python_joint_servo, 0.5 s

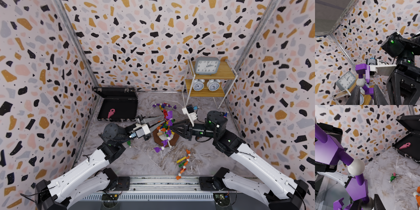R joints 39 55 54 -10 -38 26, 178 -21 346, 21 96 -17, 81 -27 -52, 15. L joints -43 51 42 32 29 26, 161 37 435, 25 -90 35, -71 -42 -57, 20. Camera -129 62 879, 64 -2 -77, 0 -100 2
right.servo_j([0.683, 0.969, 0.942, -0.176, -0.666, 0.454])
right.gripper.move(0.015)
left.servo_j([-0.758, 0.887, 0.738, 0.551, 0.509, 0.451])
left.gripper.move(0.020)

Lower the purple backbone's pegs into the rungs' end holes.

right.servo_j([0.605, 1.035, 1.028, -0.504, -0.513, 0.301])
right.gripper.move(0.000)
left.servo_j([-0.682, 0.895, 0.723, 0.409, 0.529, 0.514])
left.gripper.move(0.021)
